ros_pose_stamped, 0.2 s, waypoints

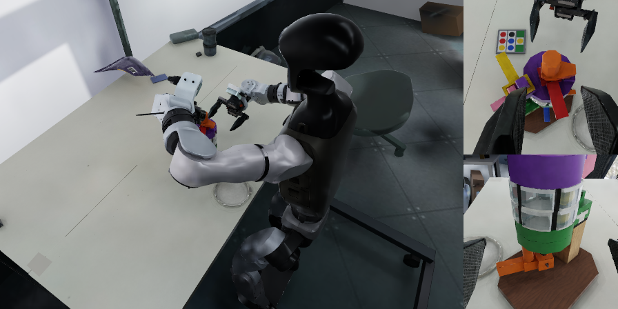R 293 -67 138, 5 99 -10, 100 -5 2, 83. L 286 50 275, 16 -69 -71, -98 -20 -3, 37. Camera -109 506 825, 34 -54 -77, -84 -53 0
right_pose: {position: {x: 0.2933, y: -0.0671, z: 0.1380}, orientation: {x: -0.533, y: -0.516, z: -0.489, w: 0.459}}
right_gripper: {position: 0.0834}
left_pose: {position: {x: 0.2855, y: 0.0504, z: 0.2755}, orientation: {x: 0.711, y: -0.590, z: 0.303, w: 0.232}}
left_gripper: {position: 0.0374}

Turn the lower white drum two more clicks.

right_pose: {position: {x: 0.2945, y: -0.0688, z: 0.1382}, orientation: {x: -0.534, y: -0.515, z: -0.490, w: 0.457}}
right_gripper: {position: 0.0838}
left_pose: {position: {x: 0.2847, y: 0.0505, z: 0.2745}, orientation: {x: 0.711, y: -0.592, z: 0.299, w: 0.233}}
left_gripper: {position: 0.0385}
